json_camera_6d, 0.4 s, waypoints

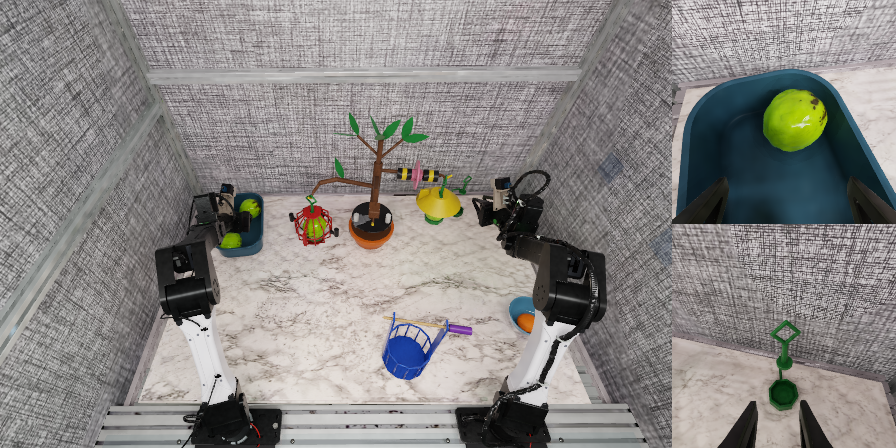R 452 -75 1011, -23 -55 80, 97 -22 13, 31. L -325 -27 1069, 12 -23 97, 99 10 -10, 85. Camera 887, -1 -64 -77
{"right": {"position": [0.452, -0.075, 1.011], "rotation": [-0.100, -0.804, -0.587, 0.967, -0.217, 0.132], "gripper": 0.031}, "left": {"position": [-0.325, -0.027, 1.069], "rotation": [0.073, -0.968, -0.238, 0.990, 0.098, -0.098], "gripper": 0.085}}

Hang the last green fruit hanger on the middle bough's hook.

{"right": {"position": [0.453, -0.089, 1.038], "rotation": [-0.099, -0.796, -0.597, 0.959, -0.235, 0.155], "gripper": 0.031}, "left": {"position": [-0.327, -0.034, 1.068], "rotation": [0.077, -0.964, -0.256, 0.990, 0.104, -0.092], "gripper": 0.085}}
